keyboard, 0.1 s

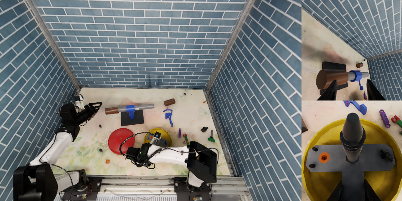R 39 814 291, 27 75 60, 91 0 -41, 32. L -305 668 490, 48 27 83, 54 -84 -5, 45. Camera 899, 1 78 63, 100 -2 0

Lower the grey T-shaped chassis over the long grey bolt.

R> a1 w1 x11
